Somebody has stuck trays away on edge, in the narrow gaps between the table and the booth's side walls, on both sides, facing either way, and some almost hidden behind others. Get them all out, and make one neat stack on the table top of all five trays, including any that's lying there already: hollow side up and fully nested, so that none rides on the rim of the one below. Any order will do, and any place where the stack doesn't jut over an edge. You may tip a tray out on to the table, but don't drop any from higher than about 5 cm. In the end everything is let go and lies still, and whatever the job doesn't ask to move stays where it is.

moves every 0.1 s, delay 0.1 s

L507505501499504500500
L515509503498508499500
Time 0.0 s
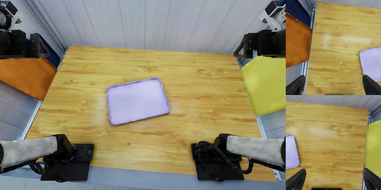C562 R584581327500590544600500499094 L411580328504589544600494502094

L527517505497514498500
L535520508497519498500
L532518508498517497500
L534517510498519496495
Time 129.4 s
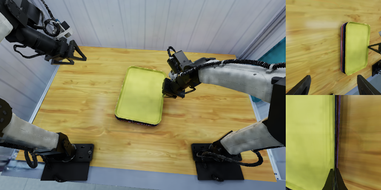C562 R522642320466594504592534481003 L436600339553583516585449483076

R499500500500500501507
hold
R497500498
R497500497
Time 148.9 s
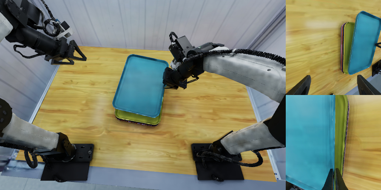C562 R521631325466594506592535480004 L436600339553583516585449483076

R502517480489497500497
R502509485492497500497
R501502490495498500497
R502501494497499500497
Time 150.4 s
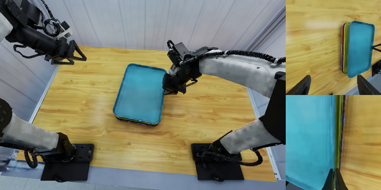C562 R521636320465594495592533479004 L436600339553583516585449483076

R500506502
R499505505
R498506506502499502497
R498506506502499502497
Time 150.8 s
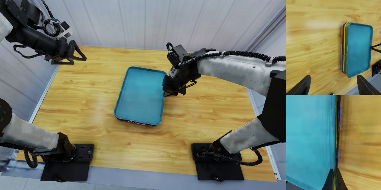C562 R522638319467594493593531480004 L436600339553583516585449483076

R498505506502500502497
R498505505
R498502506503501502497
R498501506503501502497
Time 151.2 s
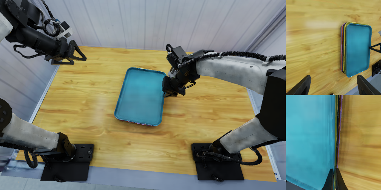C562 R522639319466594493593532481004 L436600339553583516585449483076

R498500506503501502497
R499500506
R499500506
R499500506
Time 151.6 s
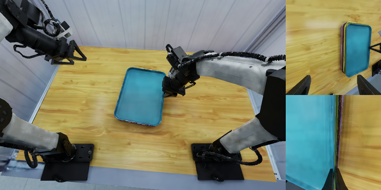C562 R521640319465594493592533481004 L436600339553583516585449483076

R500500505
R500500505
R501499505
R501499504
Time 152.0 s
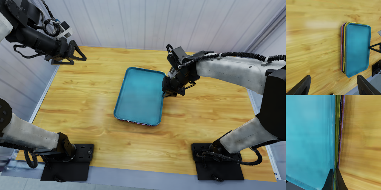C562 R521640319464593493592534480004 L436600339553583516585449483076

R501499504
R501499504
R501499504
R501499504
R500499503
R500499503
R500499503
R500499503
R500499502
R500499502
R500499502
R500499502
R500499502
R500499502
R500499502
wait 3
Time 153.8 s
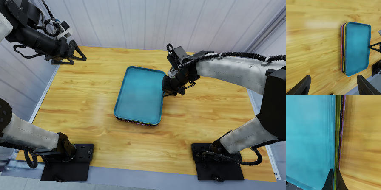C562 R521640321464593495592534480004 L436600339553583516585449483076

hold
R500498499
R500496499
R500493500
R501491501501500501497
R500491501
R500491501
R499493499
R498494498
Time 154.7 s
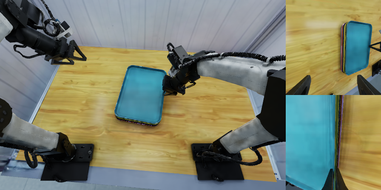C562 R522640322466594497592533481004 L436600339553583516585449483076

R498496498
R498498498
R498498498
R498499498
R498499498
R498499498
R498499498
R498499498
R498499498
R498499498
R498499498
R498499498
R498500497
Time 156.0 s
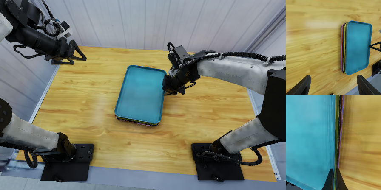C562 R522640322465594497592534481004 L436600339553583516585449483076

R498500498
R498500498
R499500497
R499500497
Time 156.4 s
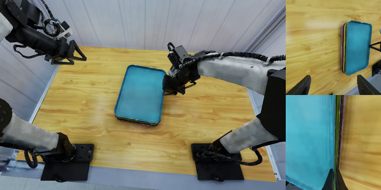C562 R522640322464593497592535481004 L436600339553583516585449483076

R500500497
R500500497
R500500497
R500500496
R501501496
R501501495
R502500496
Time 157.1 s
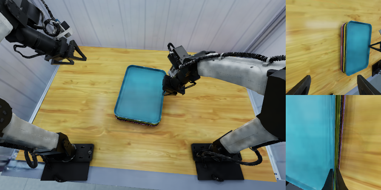C562 R522640321464593497592535481004 L436600339553583516585449483076

R502499497
R503499498
R505499499
R506499501
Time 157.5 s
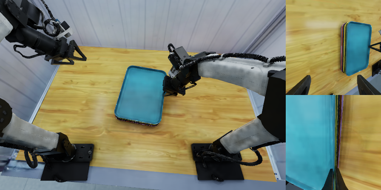C562 R522640321464593497592535481004 L436600339553583516585449483076

R507499502499500500497
R508500503
R508500504
R509501504
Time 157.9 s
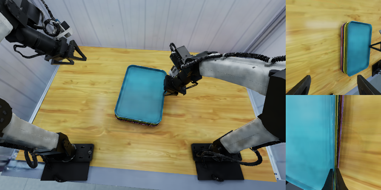C562 R522639321461592496591538481004 L436600339553583516585449483076

R509501505499500498497
R510502505499500497497
R510502505499500496497
R509503504499500496497
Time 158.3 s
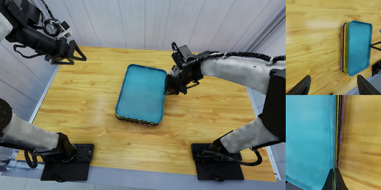C562 R523639322460591496590539482004 L436600339553583516585449483076

R509503503499500495497
R508503503498500495497
R508503503498500495497
R508503504499500495497
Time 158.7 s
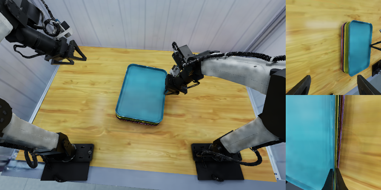C562 R523639322460591496590539482004 L436600339553583516585449483076

R507503504499500496497
R506504503499501496497
R505504502499501497497
R504504502500502497497
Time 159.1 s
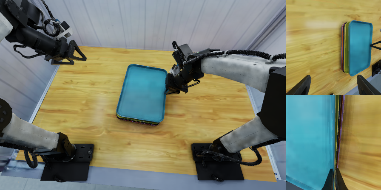C562 R524639323461592495591538483004 L436600339553583516585449483076

R503503501
R503503501
R503503501
R503503501
R502503500
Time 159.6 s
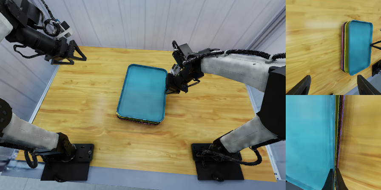C562 R524639323461592496591537483004 L436600339553583516585449483076

R502503500
R502503499
R502503499
R502502498
R502502498
R502502498
R501502498
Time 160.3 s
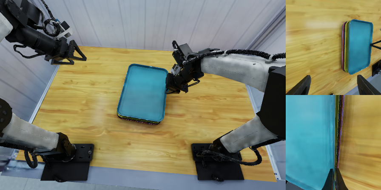C562 R525639324463593496591536481004 L436600339553583516585449483076

R500501498
R498501497
R497499496499498502497
R497499496499498503497
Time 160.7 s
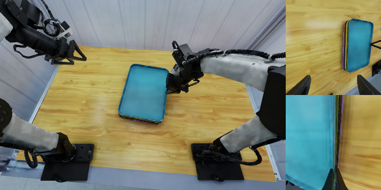C562 R526640324465594497592534481004 L436600339553583516585449483076

R497499496499498503497
R497499497499498502514
R497499497499498502506
R497499498
R496499497499498502500
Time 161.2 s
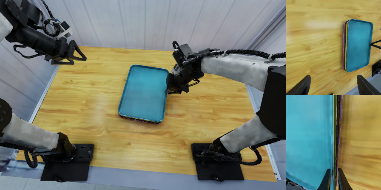C562 R526640324465593497592534480011 L436600339553583516585449483076

R496499497499498502500
R497499497
R497499498
R498499498500499500515
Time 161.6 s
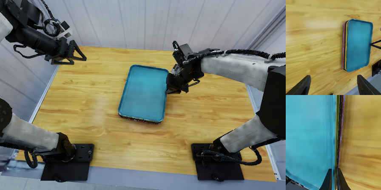C562 R525640324463593496592536481009 L436600339553583516585449483076

R499500499500499500515
R500500499500499500508
hold
hold
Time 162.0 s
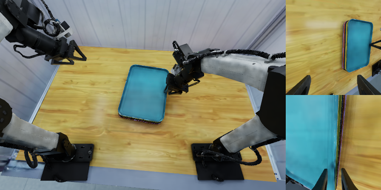C562 R525640324463593496592536482023 L436600339553583516585449483076

hold
R500500499500500500512
R500500499500500500512
R500500499499500500506
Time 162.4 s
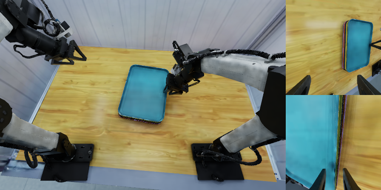C562 R525640324463593496592536482034 L436600339553583516585449483076

hold
hold
hold
R500499501
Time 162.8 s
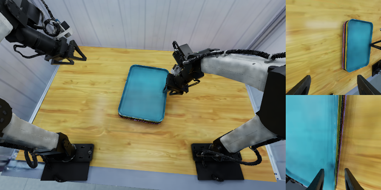C562 R525640323463593495592536482034 L436600339553583516585449483076

R501497501
R503491501
R504484502
R508475504503501500500
R511467506505502501500
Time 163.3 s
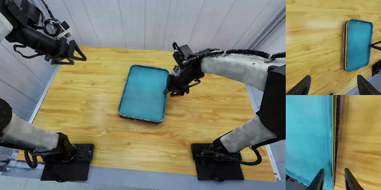C562 R527639321464593492592534481034 L436600339553583516585449483076

R520456506510503502509
R527447504513504503509
R536440502517506503514
R541439499518506502510
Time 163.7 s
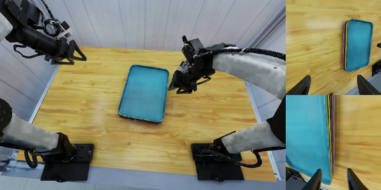C562 R533630322462593499591537480045 L436600339553583516585449483076

R545441496518506501515
R546443494517506500511
R546443494517506500515
R544440495519505500510
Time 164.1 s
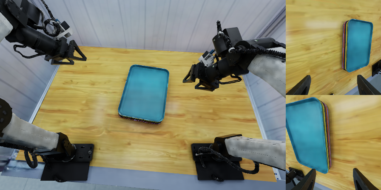C562 R549612320462590519588542477067 L436600339553583516585449483076

R535447495517503501510
R526456494514501501505
R512471496510499500500
R504481498507498500500
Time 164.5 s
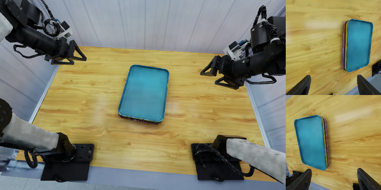C562 R559602319463588530586545476076 L436600339553583516585449483076

R500484500507498500500
R500484502507499500500
R500484503508499500500
R501484504508500500500
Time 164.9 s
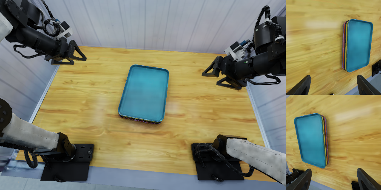C562 R559601318462588529586545477076 L436600339553583516585449483076

R501485504507500500500
R501490503505500500500
R501495503
hold
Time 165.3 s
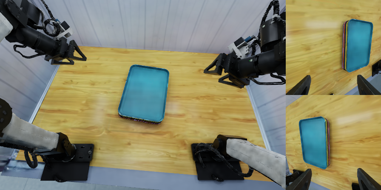C562 R559597318462586534586546480076 L436600339553583516585449483076

hold
hold
hold
hold
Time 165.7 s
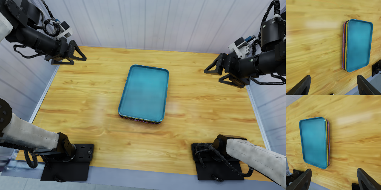C562 R560597318462586534586546480076 L436600339553583516585449483076

hold
hold
hold
hold
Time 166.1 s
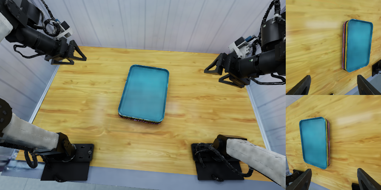C562 R560597318462586534586546480076 L436600339553583516585449483076

hold
hold
hold
hold
